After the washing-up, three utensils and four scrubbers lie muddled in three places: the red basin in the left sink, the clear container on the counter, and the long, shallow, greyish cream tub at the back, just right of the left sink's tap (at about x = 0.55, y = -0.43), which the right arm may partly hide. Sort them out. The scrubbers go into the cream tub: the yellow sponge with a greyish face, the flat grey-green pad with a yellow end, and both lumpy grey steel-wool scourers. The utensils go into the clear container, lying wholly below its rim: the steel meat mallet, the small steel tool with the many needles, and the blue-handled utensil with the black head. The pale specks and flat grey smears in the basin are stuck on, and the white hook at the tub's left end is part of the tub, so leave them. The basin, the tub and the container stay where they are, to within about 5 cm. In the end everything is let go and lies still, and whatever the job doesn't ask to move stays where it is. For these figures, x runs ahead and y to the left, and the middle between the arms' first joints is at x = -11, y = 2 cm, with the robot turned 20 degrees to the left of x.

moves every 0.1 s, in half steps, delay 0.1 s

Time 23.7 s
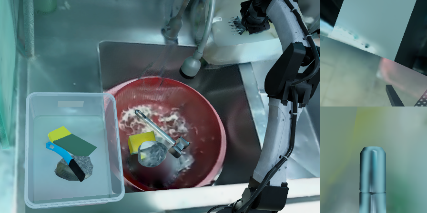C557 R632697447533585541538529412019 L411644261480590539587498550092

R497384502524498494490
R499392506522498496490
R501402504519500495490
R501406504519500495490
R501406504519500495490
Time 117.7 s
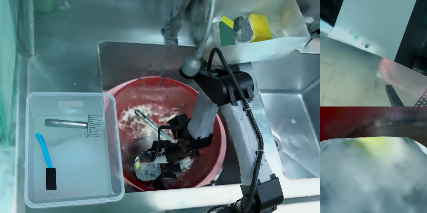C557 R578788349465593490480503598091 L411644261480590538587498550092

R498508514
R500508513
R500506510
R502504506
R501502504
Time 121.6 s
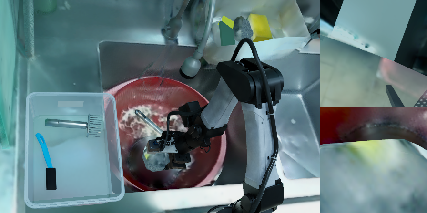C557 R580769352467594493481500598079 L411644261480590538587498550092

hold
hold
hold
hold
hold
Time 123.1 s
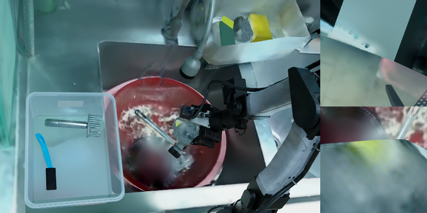C557 R597737365469594513515491598079 L411644261480590538587498550092

R569404560513542497500
R570398575516542498500
R573392585517542499500
R574392587518542501500
R575394584518542504500
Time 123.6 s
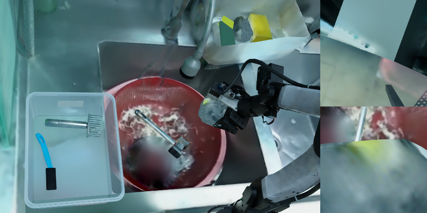C557 R611717373473593525541487590079 L411644261480590538587498550092

R575394581516542505500
R575392581516540508500
R575390584517540509500
R573392588519538511500
R573394591519538511500
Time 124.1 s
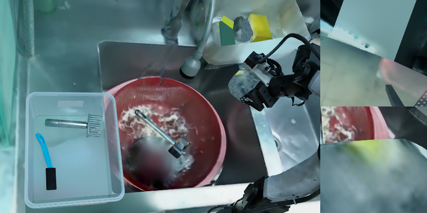C557 R627697386479589539564482575079 L411644261480590538587498550092

R571404595517540515500
R569418596512540519500
R554442592507538519500
R543454591506534518500
R533462588505532516500
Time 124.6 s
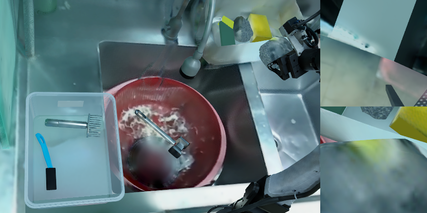C557 R640678403483583554581480555079 L411644261480590538587498550092

R525474594505530516500
R516484599504530515500
R508492602501530514500
R499504604499530511500
R492514605499530508500
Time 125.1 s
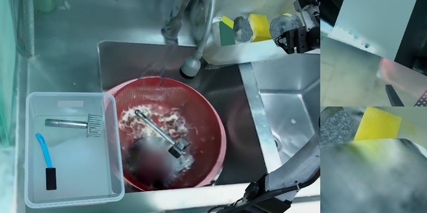C557 R644671420486579560590486540079 L411644261480590538587498550092

R491524603496530508500
R496524574495524504500
R517532568491530502500
R535538572488534497500
R539538573489534496500
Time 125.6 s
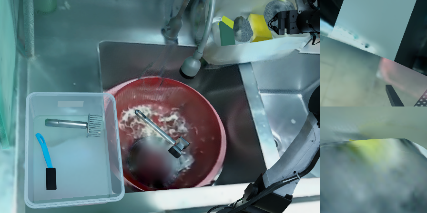C557 R643673434490580559596491528079 L411644261480590538587498550092

R547558555488532494500
R551562536487528493500
R553558530488524491500
R538542526494518492500
R534542522497516492500
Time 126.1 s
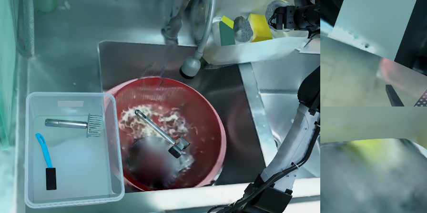C557 R650682441499585553598492516079 L411644261480590538587498550092

R532542518498514494500
R530546520498512494500
R528552516496510495500
R525554516495510496500
R521554514495510496500
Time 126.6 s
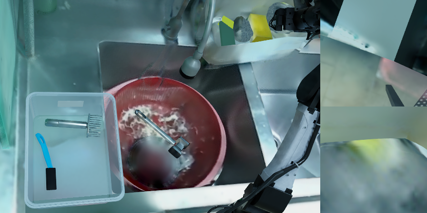C557 R653685443502585553599490512079 L411644261480590538587498550092

R519552515495508496500
R518552514496508495500
R518554514495508496500
R515554509495508496500
R515554506492508496500
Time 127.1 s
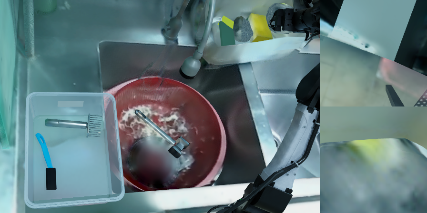C557 R654686444502584554599490511079 L411644261480590538587498550092

R514552505492508496500
R512550503490508497500
R512552503490508497500
R512550503490508497500
R510542503493506498500
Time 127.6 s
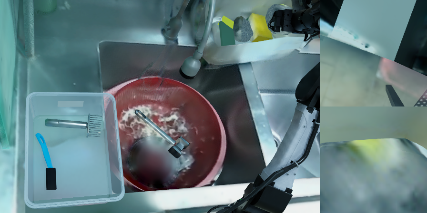C557 R654688444504585553599489510079 L411644261480590538587498550092

R504536502494502499500
R498516504
R497492502
R496492501
R497492502
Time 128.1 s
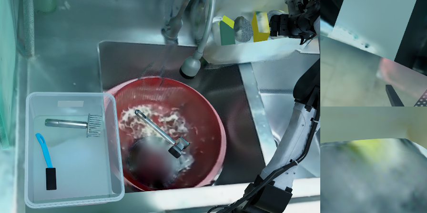C557 R656694444505586550599489508079 L411644261480590538587498550092

R496492501
R498492501
R500492500
R500492500
R500492500
R498492501
R498492501
R498492501
R500492500
R500494500
R500494500
R498494501
R498494501
R500494500500500500514
R500494500500500500513
R500494500502500499508
R500494500
R500494500
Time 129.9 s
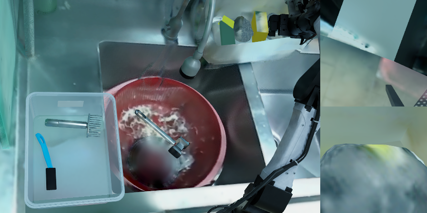C557 R656694444505586550599489508091 L411644261480590538587498550092

R500494500
R499464496504500499500
R499434493506500498500
R493400475513500500500
R489374466521498501500
R477390447526496508500
R471426434524494512500
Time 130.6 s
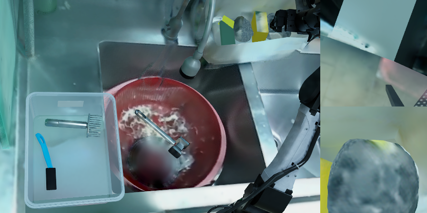C557 R654681440506583555599488508091 L411644261480590538587498550092

R476476440511496514500
R475508436505494516500
R470518435506492518500
R467514427508492517500
R463506430510490513500
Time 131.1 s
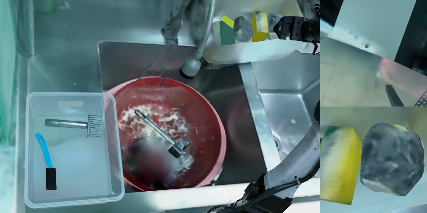C557 R648674427499577564599494510091 L411644261480590538587498550092

R456510430509488511500
R452522428505488509500
R466522450501490507500
R464530457498488501500
R457540457496486495500
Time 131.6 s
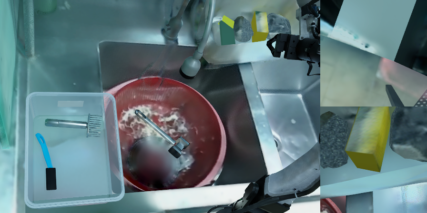C557 R641675413492573568599498514091 L411644261480590538587498550092

R446552446492482493500
R456538463495484494500
R460540468494484489495
R459550466492484486495
R448564459487482483493
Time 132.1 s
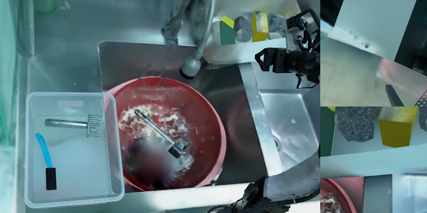C557 R633682405489575565598496521088 L411644261480590538587498550092

R464550470491486485493
R470550470491486485493
R467554467489486483493
R455566459488482481493
R468552469491486485493
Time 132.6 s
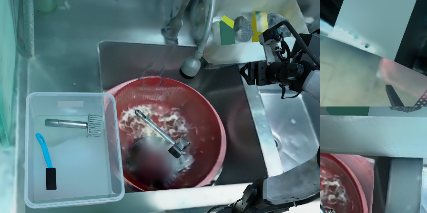C557 R623692398488580559594491532075 L411644261480590538587498550092

R473554468490488487493
R471556469492486486493
R458570459488484484493
R472556466489486489493
R476560468489488489493
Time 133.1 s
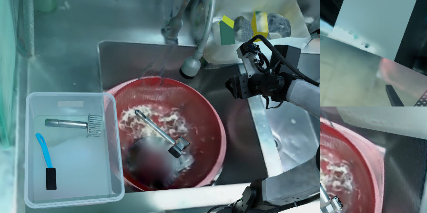C557 R615702391488584553590487541063 L411644261480590538587498550092

R473568468489486489493
R463588458483482488493
R475576464483486491493
R479582463481486489493
R477586467484484489493
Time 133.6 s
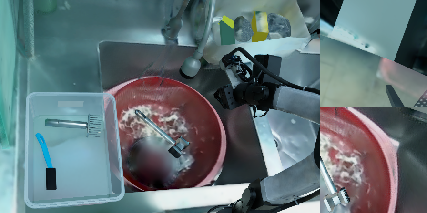C557 R609711387488586550586484549050 L411644261480590538587498550092

R468602459479482489493
R479584460480486490493
R483584465481486492493
R484588472484484492493
R478606462478480492500
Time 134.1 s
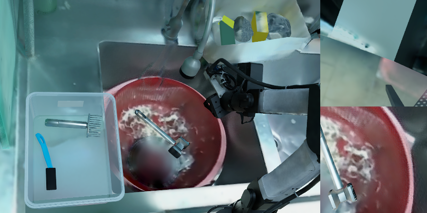C557 R603723384486589544581484556037 L411644261480590538587498550092

R485586461478482492500
R487584464479482493500
R484588472484480495500
R478602472481478495500
R482576476483482498500
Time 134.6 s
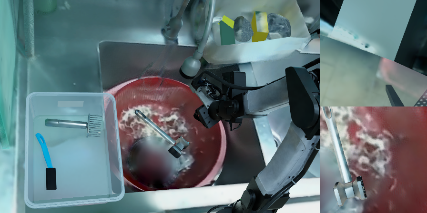C557 R600739379486593533575488565034 L411644261480590538587498550092

R480572487487480500500
R479572499491480502500
R477584493487478503500
R483564485487482503500
R483554491490484503500
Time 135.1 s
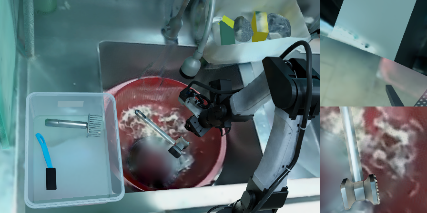C557 R598753376485596524569493572034 L411644261480590538587498550092

R484548495492484503500
R484554492491484502500
R486550488491486502500
R487542490494488502500
R488536491494488502500
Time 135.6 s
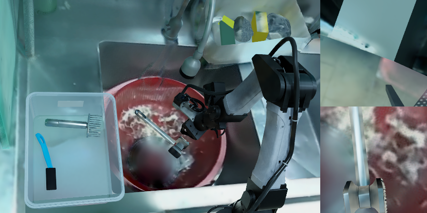C557 R597760376483597520565496576034 L411644261480590538587498550092

R487536490494488502500
R489538489492488503500
R489538486492490503500
R489538486492490503500
R490532487494490502500
